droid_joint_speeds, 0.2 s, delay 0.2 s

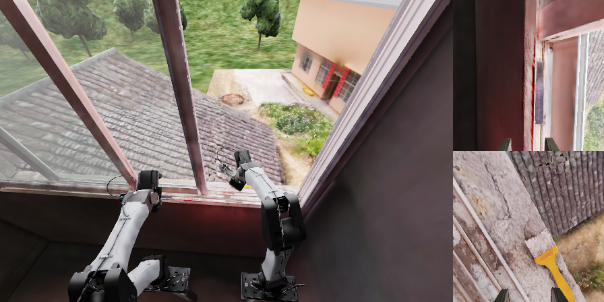R joints 17 102 77 -40 -5 -45, 400 -69 112, 38 21 -90, 85 -47 24, 33. L joints 9 63 49 -46 -16 -83, 259 298 148, 42 35 -84, 89 2 46, 26. Camera -99 -54 841, 70 5 -71, 7 -100 0

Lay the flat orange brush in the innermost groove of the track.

[-0.13, 0.69, 0.88, -0.66, 0.25, -0.62, 0.66, 0.00, 0.00, 0.00, 0.00, 0.00, 0.00, 0.71]
